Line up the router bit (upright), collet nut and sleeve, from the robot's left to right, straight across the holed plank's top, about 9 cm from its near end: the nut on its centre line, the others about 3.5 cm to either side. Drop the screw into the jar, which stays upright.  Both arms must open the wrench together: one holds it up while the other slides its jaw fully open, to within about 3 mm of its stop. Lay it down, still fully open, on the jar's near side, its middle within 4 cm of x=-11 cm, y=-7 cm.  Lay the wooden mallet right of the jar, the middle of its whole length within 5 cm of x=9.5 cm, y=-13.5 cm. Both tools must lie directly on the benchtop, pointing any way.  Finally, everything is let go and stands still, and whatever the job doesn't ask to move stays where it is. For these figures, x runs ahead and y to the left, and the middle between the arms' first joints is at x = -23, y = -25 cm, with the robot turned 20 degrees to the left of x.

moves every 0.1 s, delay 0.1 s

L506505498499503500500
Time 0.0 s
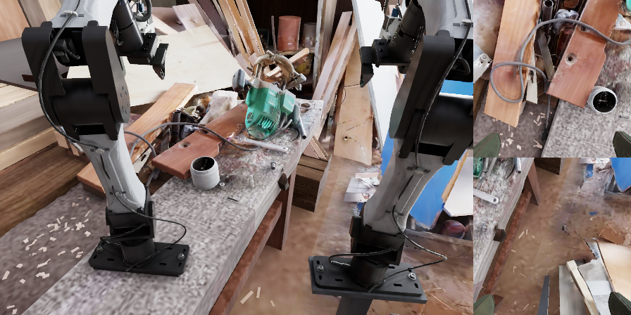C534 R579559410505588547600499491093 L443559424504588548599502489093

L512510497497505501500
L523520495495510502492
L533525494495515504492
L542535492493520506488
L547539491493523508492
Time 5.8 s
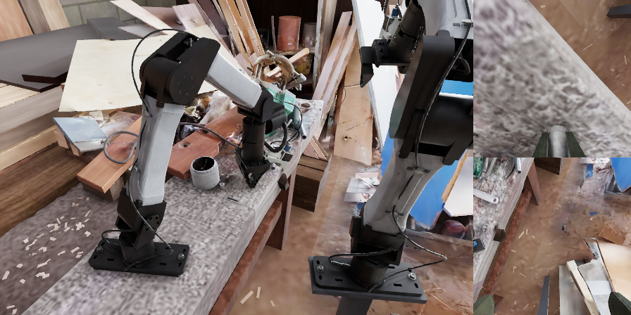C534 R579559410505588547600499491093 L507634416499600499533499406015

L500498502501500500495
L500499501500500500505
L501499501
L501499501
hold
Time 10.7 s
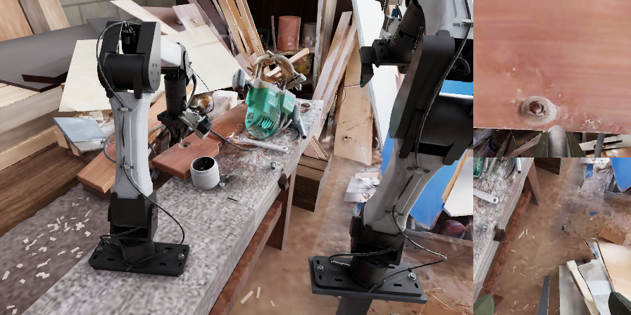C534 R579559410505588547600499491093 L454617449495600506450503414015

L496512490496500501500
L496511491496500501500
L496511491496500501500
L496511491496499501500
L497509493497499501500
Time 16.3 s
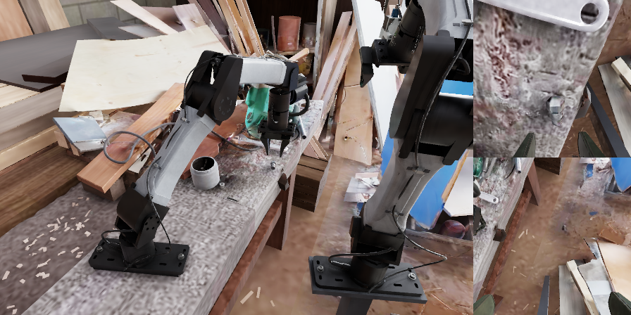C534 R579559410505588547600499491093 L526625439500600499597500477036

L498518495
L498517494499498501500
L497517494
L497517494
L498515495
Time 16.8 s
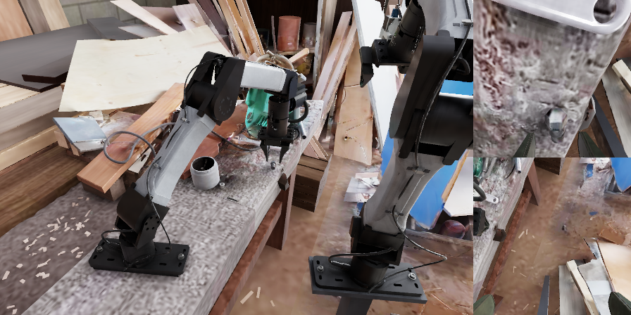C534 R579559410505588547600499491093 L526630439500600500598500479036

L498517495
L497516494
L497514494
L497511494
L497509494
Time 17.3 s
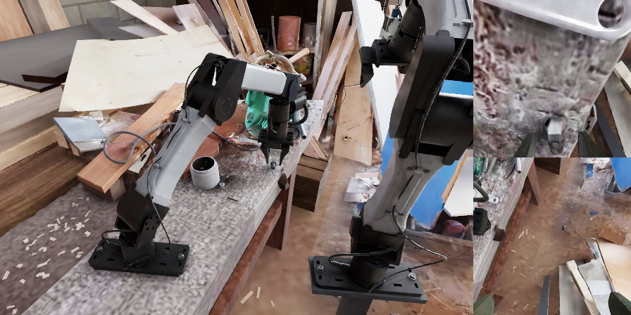C534 R579559410505588547600499491093 L526632440500600500598500479036

L497509494
L497509494
L498506495
L499503498500500500495
L499501499500500500495
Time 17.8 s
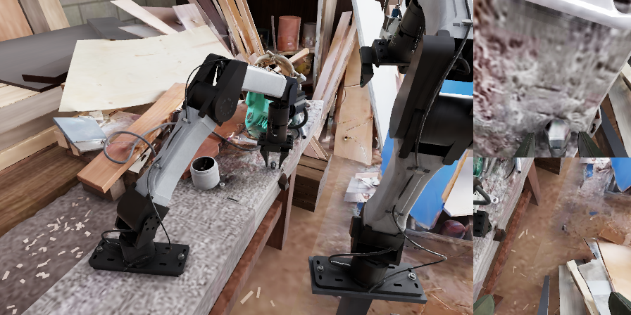C534 R579559410505588547600499491093 L526634438499600499598501479035

L499499500500500500490
L499499500500500500490
L498499500501500500490
L498499500501500501490
L498499500501500501490
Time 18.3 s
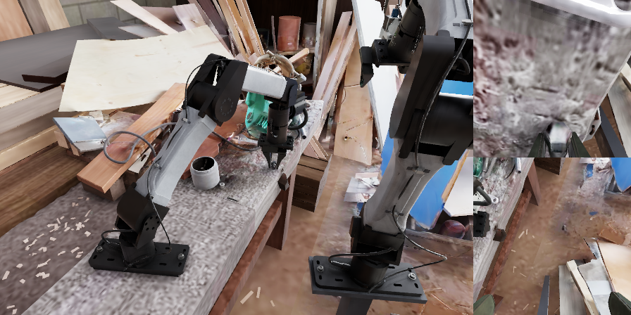C534 R579559410505588547600499491093 L526635438499600498598500479020

L498499500500500501491
L498499500500500501495
L499499501501500500495
L500499501501500500495
L498499500500500501505
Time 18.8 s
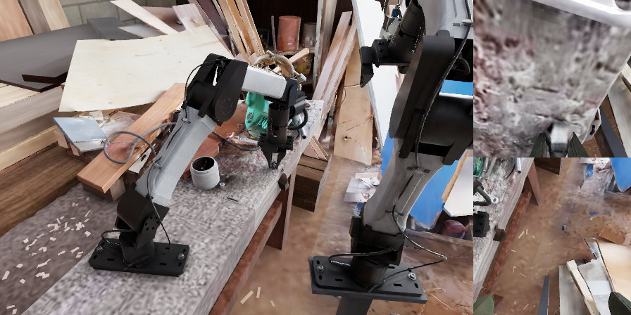C534 R579559410505588547600499491093 L526635438499600499598500479019

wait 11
L498492502501499499500
L496486503501498499500
L490481503501502499500
L488475504501506498500
L484471504501513497500
L479469505501519496500
L476471505501523496500
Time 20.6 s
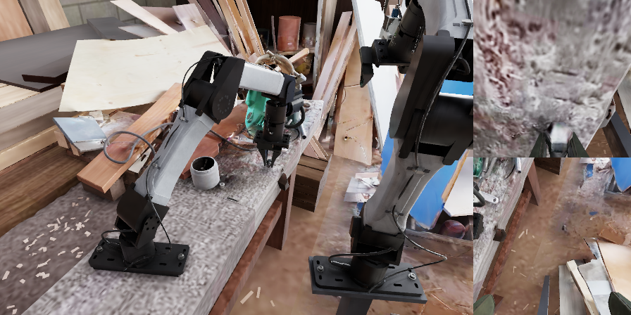C534 R579559410505588547600499491093 L521631437495600497596504473019

L475475504501526497500
L475478503500528497500
L475479502500529497500
L474480502500529497500
L474480502500529497500
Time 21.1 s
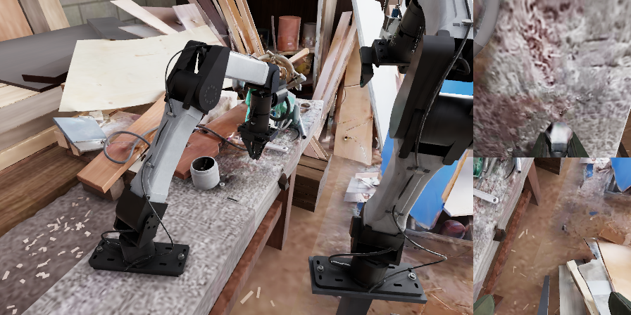C534 R579559410505588547600499491093 L510626438494600497584503446019

L474480503500530497500
L474482502500530497500
L473483502500530497500
L473484502500530497500
L474484502501530496500
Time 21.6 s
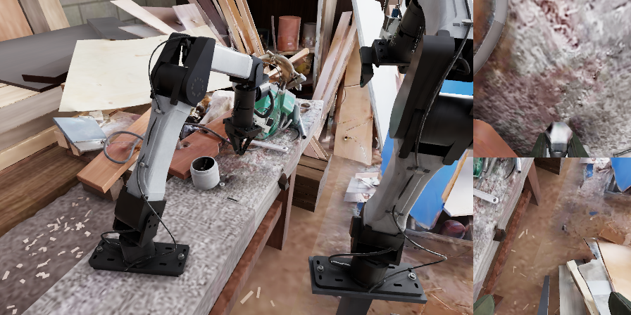C534 R579559410505588547600499491093 L498622439492600497562502421019

L474485502501530496500
L475485502501530496500
L476486504501530496500
L476488504501530496500
L476489504501530496500
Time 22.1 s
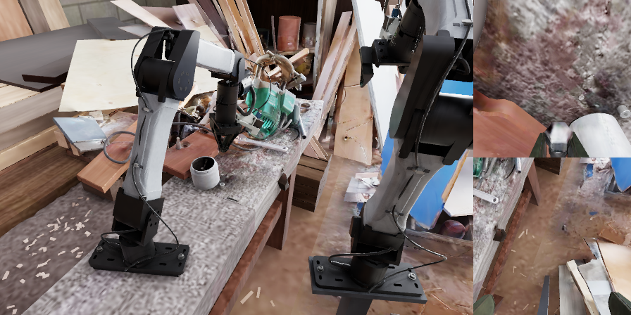C534 R579559410505588547600499491093 L486619439491600496532500405019

L476489503501530496500
L476489504502530496500
L476490504502531496500
L475491504502531496500
L475493503501532496500
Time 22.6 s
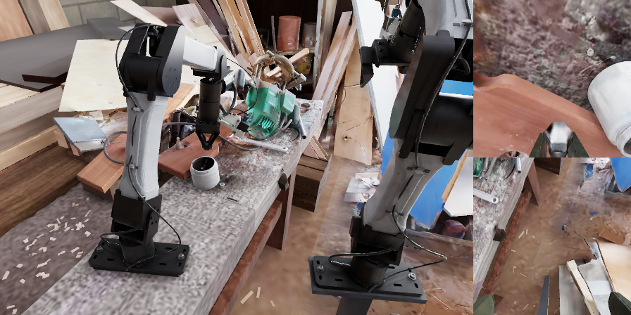C534 R579559410505588547600499491093 L474618440490599498499498400019

L476494503501532496500
L478496503501531496500
L482497502501529496500
L488496502502523496500
L492498502502519496500
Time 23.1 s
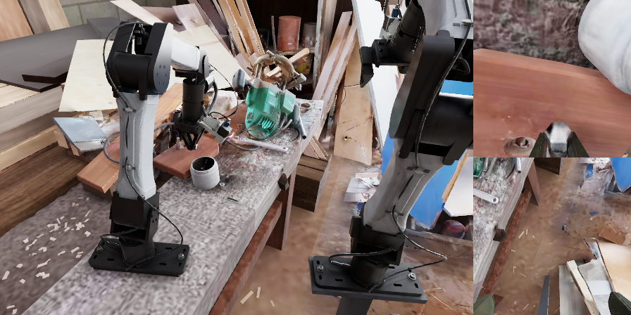C534 R579559410505588547600499491093 L464618440490599498466495406019

L494500503502515496500
L495501502502512496500
L498502502502508496500
L501502503503505496500
L502503504503503496500
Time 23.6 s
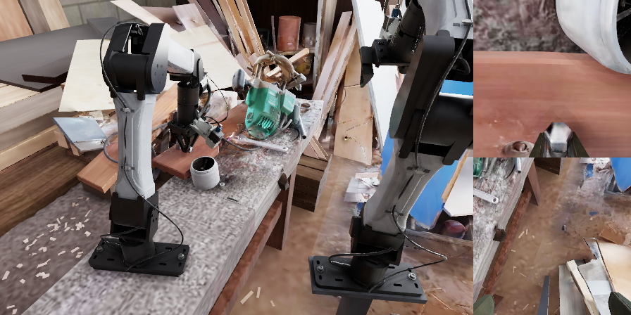C534 R579559410505588547600499491093 L461620440490599499452494412019

L502504503503502496500
L502502502502502496500
L502500501502501496500
L503498502502501496500
L503498502502501496500
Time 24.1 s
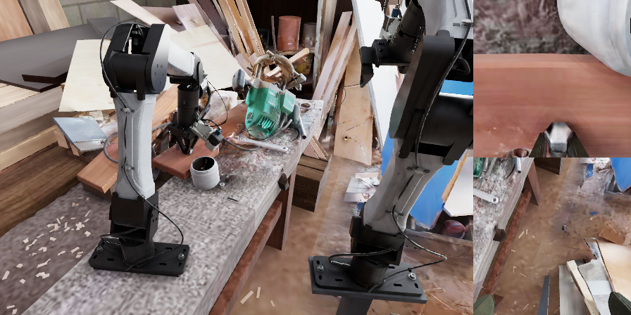C534 R579559410505588547600499491093 L461622441490599500450495413019

L503498502502501496500
L503498502502501495500
L502498501502500496500
L502497501501500496500
L503498500501500497500
L504498500
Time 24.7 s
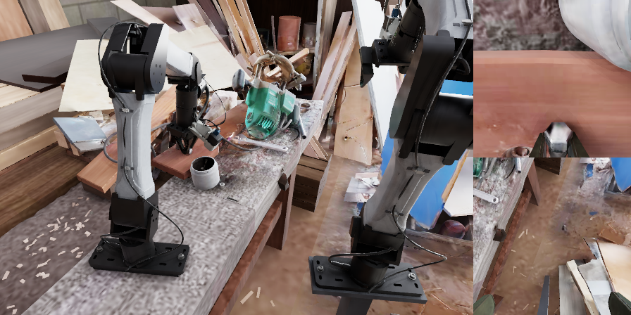C534 R579559410505588547600499491093 L460622441491600502450497414019

L503498500
hold
hold
hold
hold
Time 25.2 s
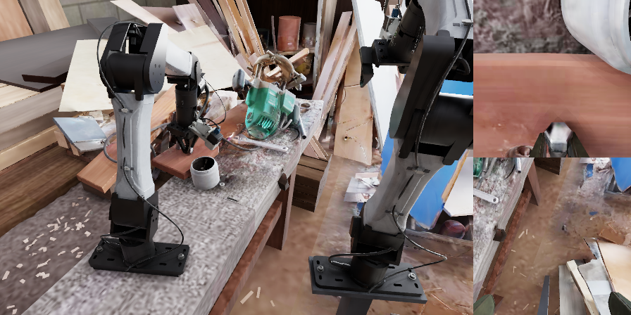C534 R579559410505588547600499491093 L461621441493600502450499414019

L500500501500500500518
L500500502500500500518
L502494502501501500511
L504487502
L511478498502502500500
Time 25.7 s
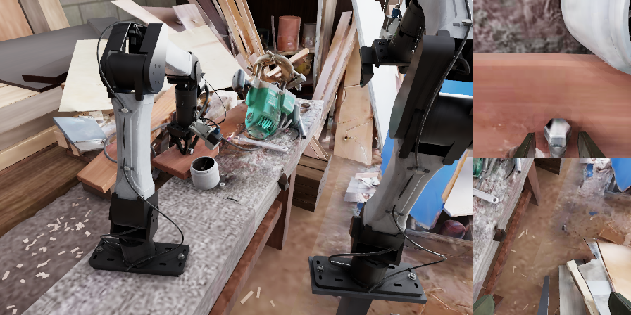C534 R579559410505588547600499491093 L461621441493600502450499414036

L516471494503502500500
L530467486505503503500
L540467478505502505500
L549476466506499509500
L550485459507495512500
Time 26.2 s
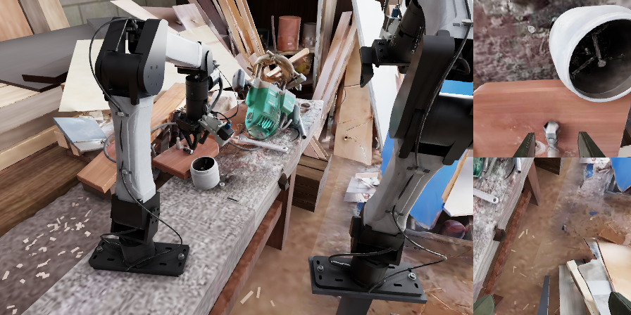C534 R579559410505588547600499491093 L472612433492600504444499417036

L545500454507490515500
L537513453506487516500
L522524465507484515500
L511531476507484514500
L499533491507485512500
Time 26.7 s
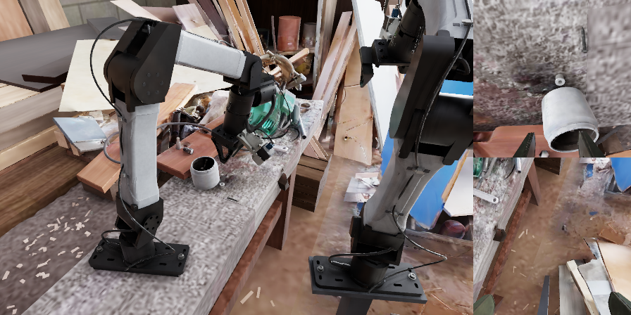C534 R579559410505588547600499491093 L492612414480597510446498416036

L496532501507488510500
L494521504505492508500
L495514503503495507500
L496509502502498506500
L497509501501499506500
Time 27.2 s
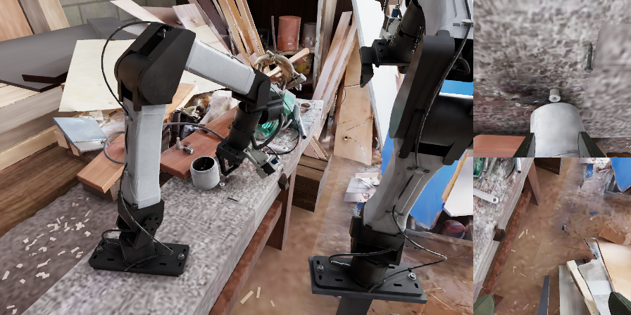C534 R579559410505588547600499491093 L492619413473595513456500410036

L497509500501499506500
L497509500500499506500
L497507500500500504500
L498504501
hold
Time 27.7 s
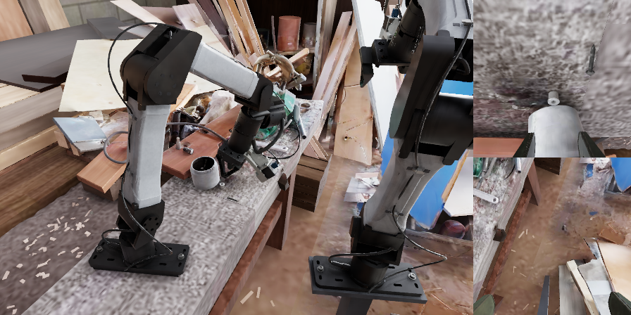C534 R579559410505588547600499491093 L491621413469594513457498410036

hold
hold
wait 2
L498504500500500501500
L495509500499499501500
L492516501
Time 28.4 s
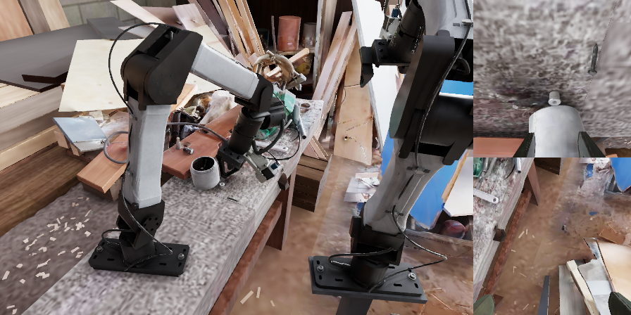C534 R579559410505588547600499491093 L491622413469594514457499410036

L491519503
L491517503
L491514504
L491511505
L492509505
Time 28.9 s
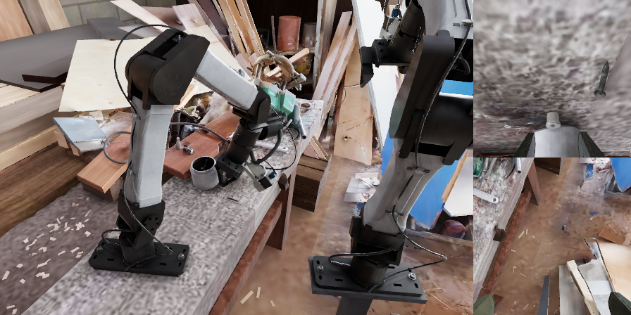C534 R579559410505588547600499491093 L490629414468594514457499410036

L492508504
L493508504
L493508504500501500500
L494508505
L494505504
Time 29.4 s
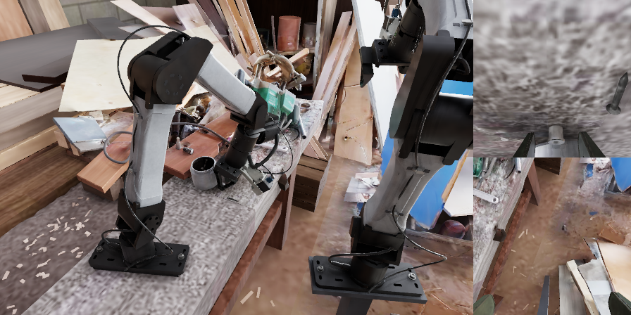C534 R579559410505588547600499491093 L489633415469594514457499410036

L494502503
L495500502
L495500502
L496500503
L496499503
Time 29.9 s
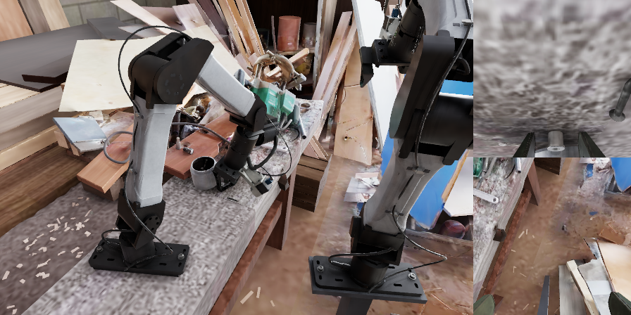C534 R579559410505588547600499491093 L488634415469594514457499410036

L497499502
L498499501500501500495
L499499501500500500495
L499499501500500500490
L500499501500500500490
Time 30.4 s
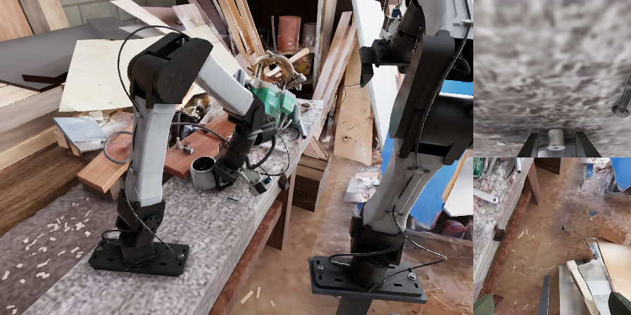C534 R579559410505588547600499491093 L487634415468594514456498410030

L501499500500500500490
L501499501500500500490
L501499501501500499490
L502499501501500499492
L501499500500500500494
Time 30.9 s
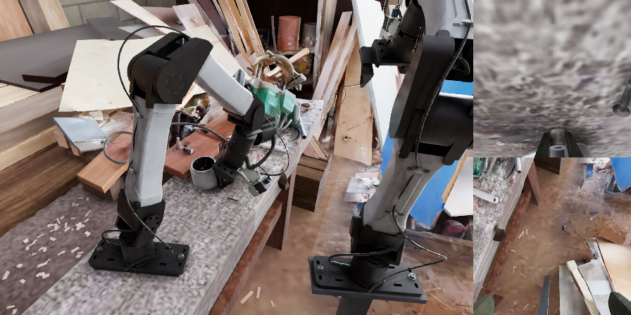C534 R579559410505588547600499491093 L487634415468594514456498410013

L501499500500500500495
L501499501500500500495
L502499501501500499495
L502499501501500499505
hold
hold
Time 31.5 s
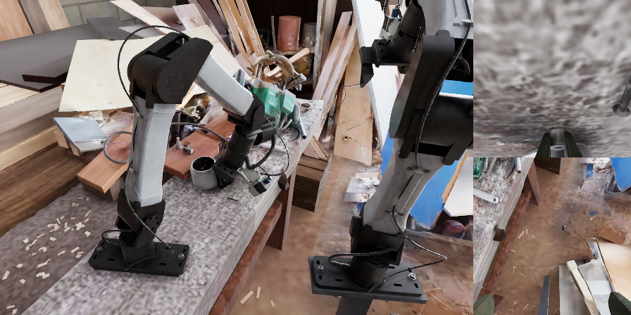C534 R579559410505588547600499491093 L487634415468594514456498410012

hold
L505493502501500499500
L510487503502500497500
L515470505504500497500
L517455505504500497500
L513443508505500497500
L506437512505499497500
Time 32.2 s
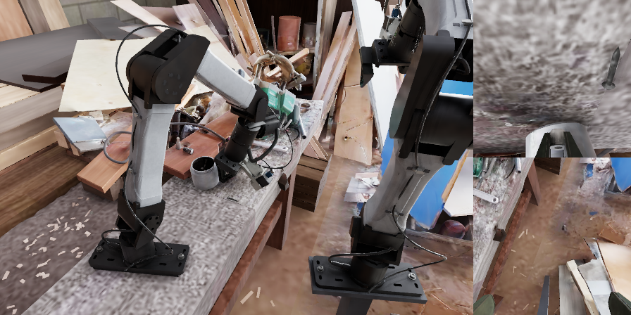C534 R579559410505588547600499491093 L489626416467594513456497410012

L490446520504500500500
L479456527504500501500
L468474531502502502500
L466485531502504502500
L468491530501506502500
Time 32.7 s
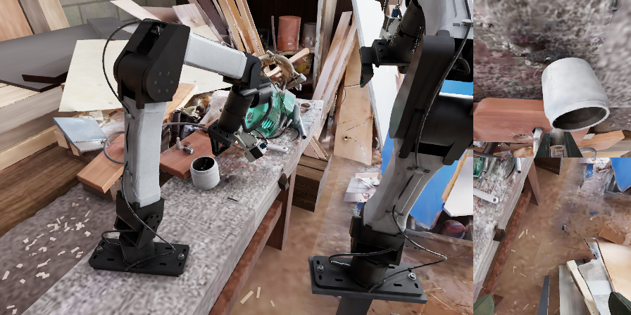C534 R579559410505588547600499491093 L482611423465593514458498410012

L471499529502507502500
L475506526501507502500
L477510520500506503500
L480513510498505504500
L485517505497505503500
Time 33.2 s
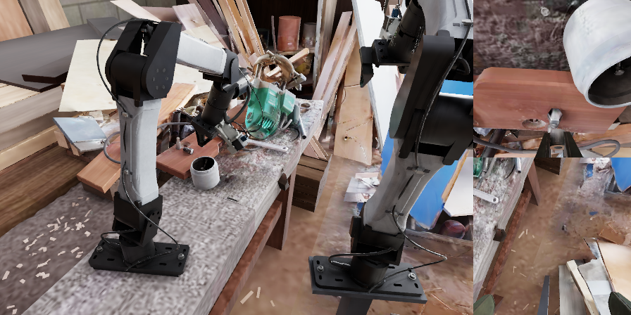C534 R579559410505588547600499491093 L472612435466592520454502411012

L489519502496504503500
L491519500496503503500
L492519499496502503500
L493517498496501503500
L494516498497501502500
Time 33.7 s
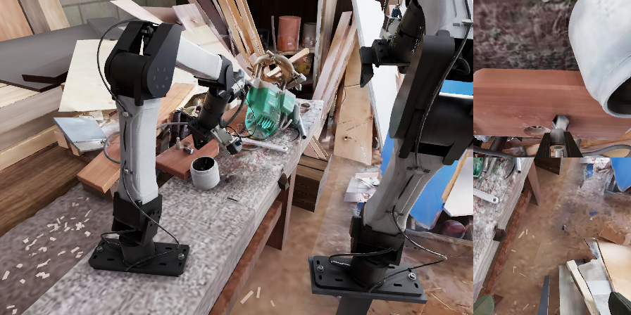C534 R579559410505588547600499491093 L470616438466592521450501413012

L495516498497501502500
L495517497497500502500
L495517497497500502500
L495515496497500502500
L495511496497500502500
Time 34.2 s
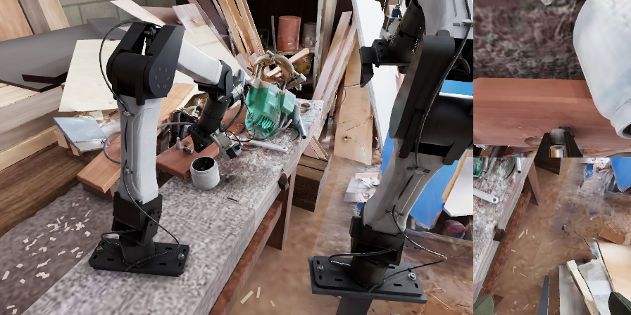C534 R579559410505588547600499491093 L470619438466591522449502414012

L495509496497500502500
L495509497497500502500
L495509497497499502500
L495509496497499502500
L496507497
L498504498
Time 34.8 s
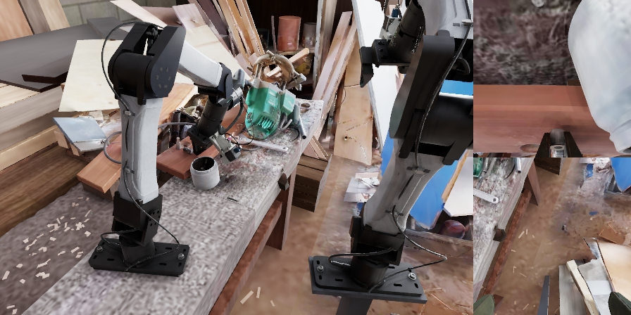C534 R579559410505588547600499491093 L469621438465591520449499414012

hold
hold
hold
L500500500500500500521
L501500501501500500521
L504494501501501499512
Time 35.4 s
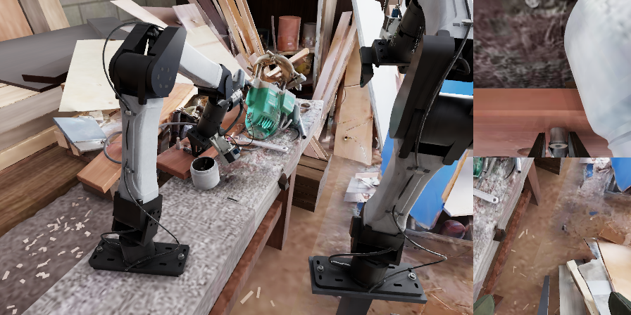C534 R579559410505588547600499491093 L468622437464591519450499414026

L507488500
L512479497502501498500
L517471496503501497500
L527462490503499493500
L536456481503498488500
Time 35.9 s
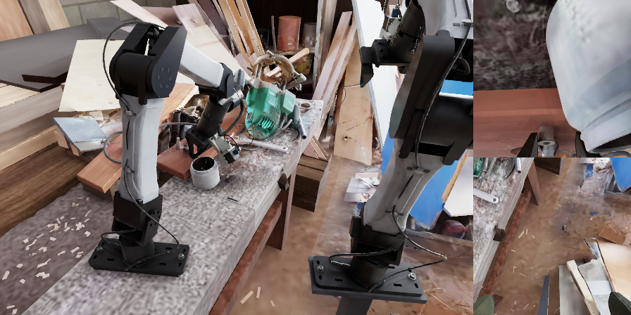C534 R579559410505588547600499491093 L468620434462591515449493414032

L545462464501495483495
L551471450498493479495
L552490441495490477494
L549505435493487476500
L540518440491486478500
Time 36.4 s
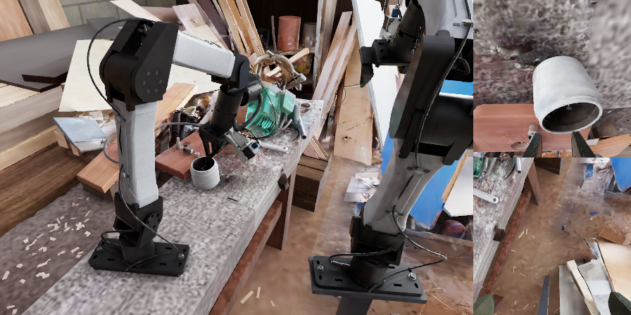C534 R579559410505588547600499491093 L482612418474596510451496413025

L537522451492485479500
L530519468494487481500
L526514479495490483500
L519503487497493487500
L514496490498496490500
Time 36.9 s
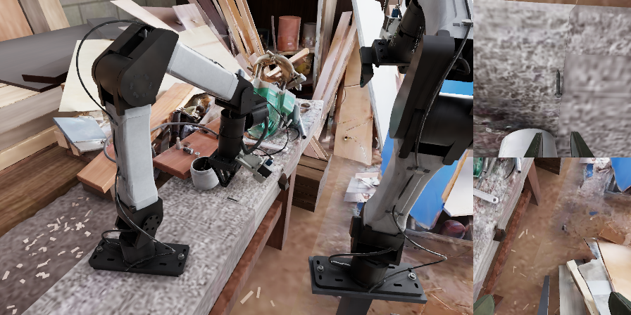C534 R579559410505588547600499491093 L491624404491600501463498407024

L512492492499498493500
L511491494500499493500
L510491495500499494500
L510491495500500494500
L508493496500500495500
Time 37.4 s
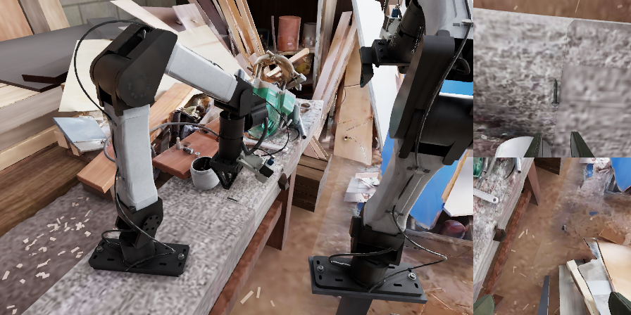C534 R579559410505588547600499491093 L492624403495600499465498406024

L506496497500500497500
L503498499
hold
hold
hold
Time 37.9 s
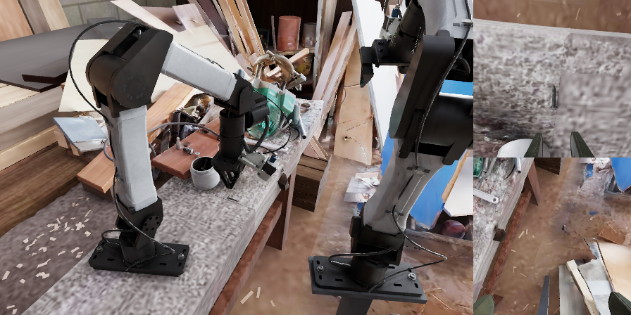C534 R579559410505588547600499491093 L494622402499600499465499406024

L499506500500500501495
L498512499499500501495
L497520498
L496524497498501502500
L496524497498501503500
L495523497497501503500
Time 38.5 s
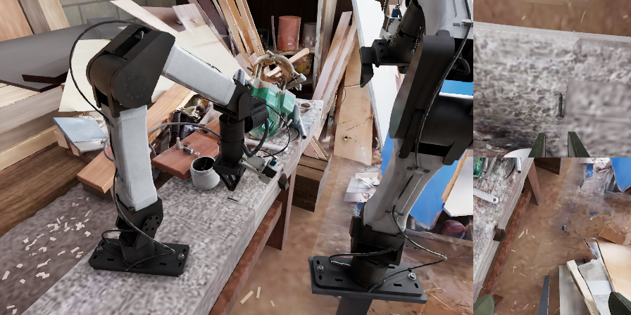C534 R579559410505588547600499491093 L495626403501600502465502406020

L495518497497501503500
L495517497497501503500
L495517497497501503500
L495518497497501503500
L495518497497501503500
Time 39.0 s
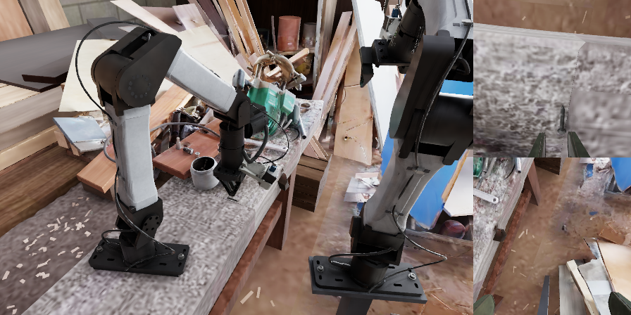C534 R579559410505588547600499491093 L495630403502600502465503406020

L495518497497501503500
L495515497497501503500
L494512497497501504500
L495510497497501503500
L495510497497501503500
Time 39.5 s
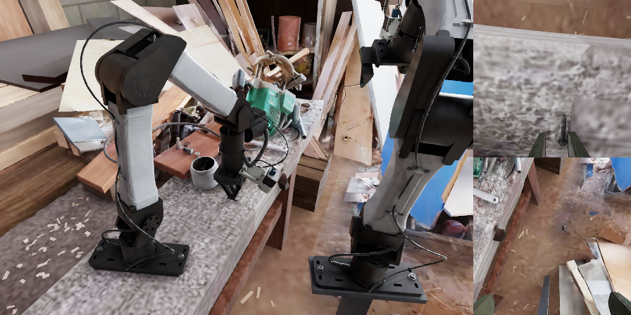C534 R579559410505588547600499491093 L496633403502600502465503406020

L495509497497501503500
L495509497497501503500
L495507498498501503500
L497504499
L498502500
L498501500
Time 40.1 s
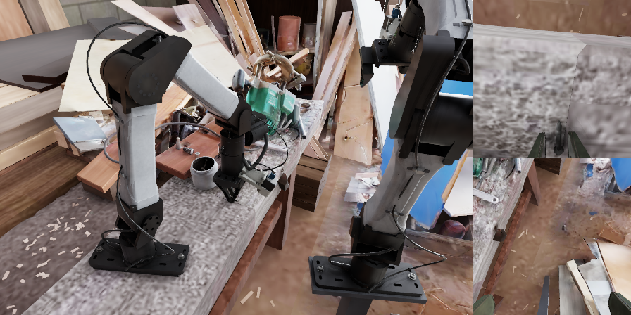C534 R579559410505588547600499491093 L495635402500600500465500406020

hold
hold
L499502500500500500492
L499503500500500500492
L498503499499500501489
L498502498499500501491
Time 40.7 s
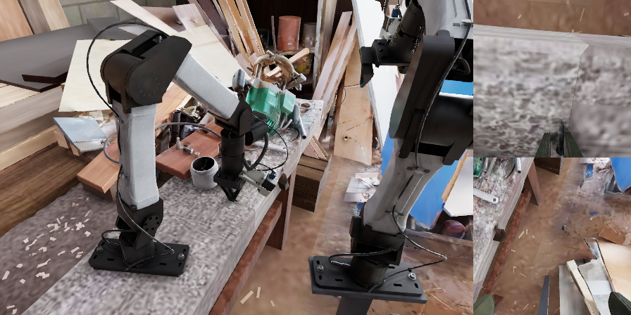C534 R579559410505588547600499491093 L495635403500600500464500407009

L498503498499500501495
L498503498
L498503498
L498502498
L498502498
L499502498
L499502498
L499502498
L499502499
L498502499
L499502499
L499502499
L499502499
L499502499
L499502498
L499502498
L499502499
L500495502500500499497
L502488504501499498497
L500474508
L496460512502498498497
L492443527505499495497
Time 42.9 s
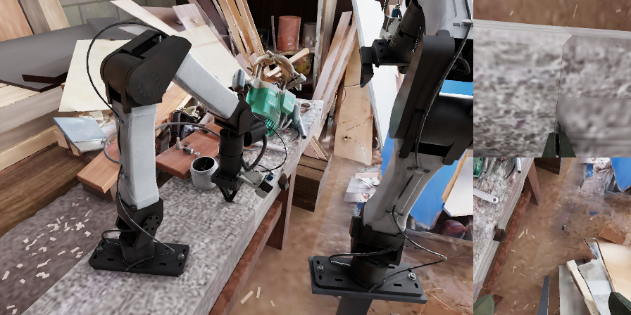C534 R579559410505588547600499491093 L492634401495600496465494407005

L489431537508499493497
L480433543508501493497
L475440543508503493497
L476458538507504494497
L482471531507506495497
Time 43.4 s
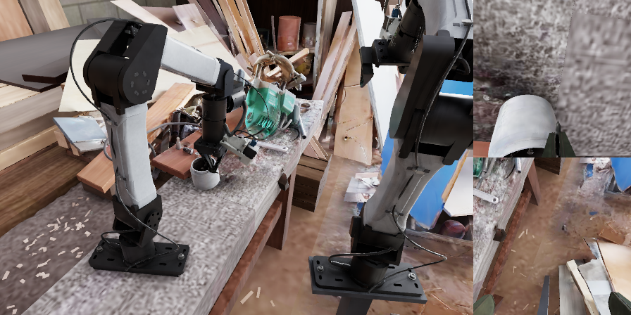C534 R579559410505588547600499491093 L481617411496600493469492405005

L487479524507506496497
L494482518506505497497
L498488515506503497497
L501492514506502497497
L500496513506501497497
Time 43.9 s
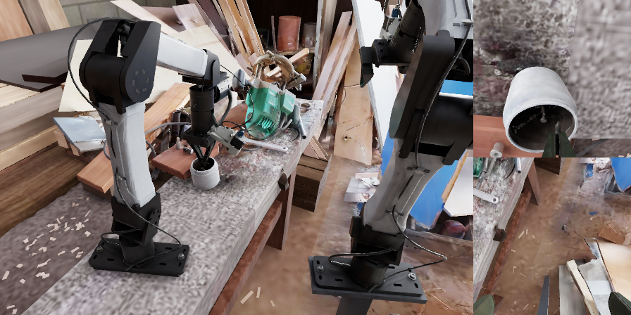C534 R579559410505588547600499491093 L475614416497600495465494407005

L500498511505501498497
L499500508503501498497
L498502507
L498503507503500499497
L499501506503500499497
